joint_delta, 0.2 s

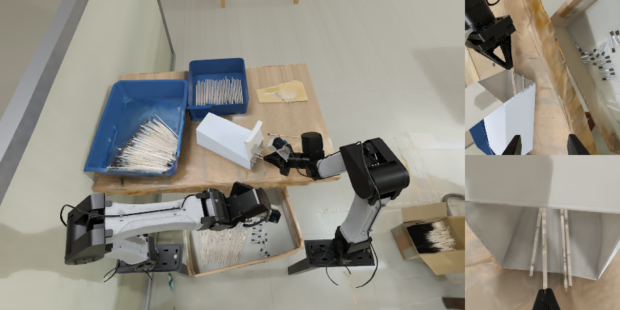R joints 13 108 36 31 -48 -31, 339 -102 34, 33 84 -44, 92 -38 -3, 2. L joints -77 85 59 -34 -30 48, 164 -14 136, 59 -30 -75, -67 33 -66, 39. Camera -102 25 861, 49 0 -87, -3 -100 -2

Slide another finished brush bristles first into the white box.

R550559549566566562498 L500500500500500500501
